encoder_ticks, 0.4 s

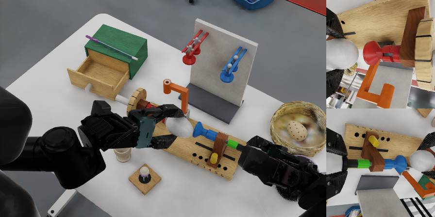R joints -46 -55 60 -73 -1 -23 37, 546 -212 98, 38 64 -66, 81 12 58, 30. L joints -17 21 -56 -113 124 -48 32, 497 -32 115, 77 -36 -53, 60 11 79, 55. Camera 18 -325 967, 47 34 -81, 59 -81 0
1529,1425,2736,1218,2037,1789,2473,30,1855,2282,1412,764,3454,1506,2417,55

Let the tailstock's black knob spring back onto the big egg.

1528,1420,2735,1217,2035,1792,2476,21,1847,2291,1404,768,3472,1499,2405,49
